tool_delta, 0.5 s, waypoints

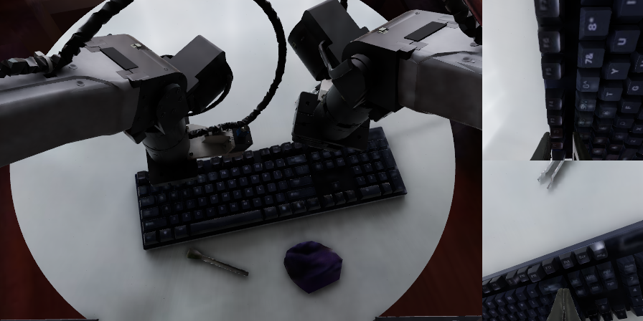R 121 485 237, -7 99 13, 97 10 -20, 2. L -97 507 199, -3 100 4, 20 4 -98, 22. Camera 555, 1 92 38, 100 -1 0

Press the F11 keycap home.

R504460511502491550501 L496496499503503499501
